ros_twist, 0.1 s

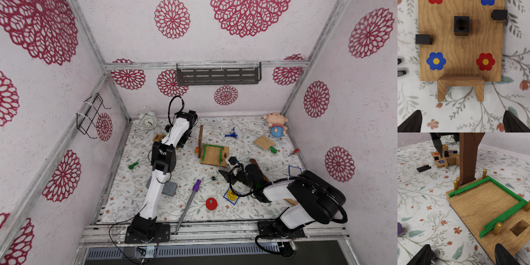R 285 -74 94, 67 66 -35, 71 -71 0, 61. L 490 175 63, 15 31 -94, 92 -39 2, 80. Camera -133 65 891, 64 -1 -77, -3 -100 -1

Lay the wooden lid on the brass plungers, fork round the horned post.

right_twist: {linear: {x: 0.000, y: 0.000, z: 0.000}, angular: {x: 0.00, y: 0.00, z: 0.00}}
right_gripper: {position: 0.061}
left_twist: {linear: {x: 0.013, y: 0.017, z: -0.068}, angular: {x: 0.00, y: 0.00, z: 0.00}}
left_gripper: {position: 0.080}
